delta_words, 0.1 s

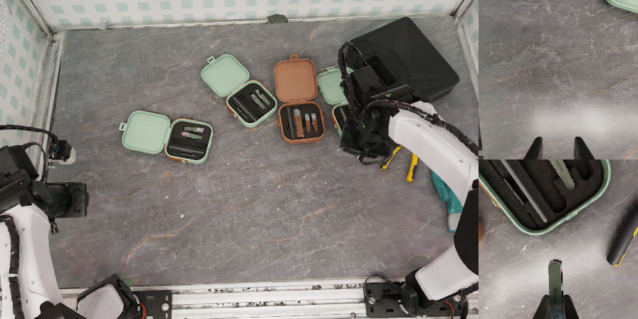R 255 803 344, 10 99 13, 96 -6 -29, 11. L -354 779 227, 0 94 34, 100 0 2, 27. Camera 880, -2 93 37, 100 2 0

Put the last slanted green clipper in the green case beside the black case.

R right 12 up 1 away 41 ccw 12 tipleft 2 close 7 L right 0 open 1
